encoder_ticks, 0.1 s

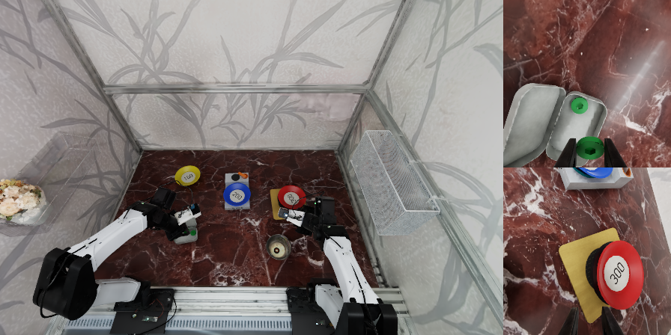R joints -1 58 33 -25 -22 -72, 279 -250 122, 61 36 -71, 80 -31 52, 23. L joints -17 77 47 -47 15 38, 231 192 78, 12 -31 -94, -84 -54 7, 23. Camera -107 -85 905, 63 1 -78, 1 -100 -1
2041,2710,2425,1762,1799,1224,23,1859,2923,2583,1508,2221,2483,23

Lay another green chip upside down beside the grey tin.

2054,2697,2363,1900,1662,1354,24,1863,2871,2516,1624,2286,2324,19
